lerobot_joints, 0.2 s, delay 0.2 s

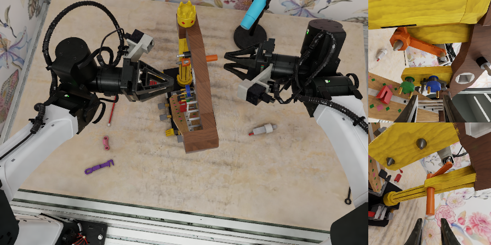R joints 10 113 90 -12 -68 -97, 448 -62 246, 14 97 -22, 45 13 89, 23. L joints -11 99 61 31 75 -79, 367 65 264, 6 -100 -3, -7 -4 100, 33. Camera 159 1 764, 25 4 -97, 13 -99 -1
{"right_j1.pos": 10.4, "right_j2.pos": 112.7, "right_j3.pos": 90.3, "right_j4.pos": -12.2, "right_j5.pos": -67.6, "right_j6.pos": -97.3, "right_grip.pos": 26, "left_j1.pos": -10.7, "left_j2.pos": 98.5, "left_j3.pos": 60.8, "left_j4.pos": 31.1, "left_j5.pos": 75.2, "left_j6.pos": -79.5, "left_grip.pos": 36}

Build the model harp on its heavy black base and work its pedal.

{"right_j1.pos": 10.4, "right_j2.pos": 112.7, "right_j3.pos": 90.3, "right_j4.pos": -12.2, "right_j5.pos": -67.6, "right_j6.pos": -97.3, "right_grip.pos": 25, "left_j1.pos": -9.2, "left_j2.pos": 96.4, "left_j3.pos": 59.8, "left_j4.pos": 28.5, "left_j5.pos": 77.5, "left_j6.pos": -77.4, "left_grip.pos": 35}
